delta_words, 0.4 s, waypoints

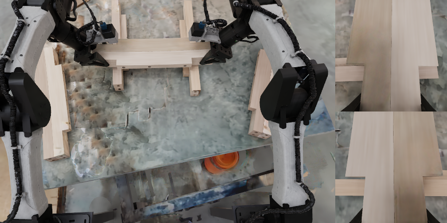R 130 643 451, -60 80 -3, -5 -1 100, 56. L -180 639 436, 59 80 3, 5 1 -100, 56. Camera 723, 2 93 36, 100 -3 0

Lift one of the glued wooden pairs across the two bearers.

R right 3 down 20 tipnear 1 close 12 L right 3 down 20 away 2 tipnear 1 tipright 1 close 12
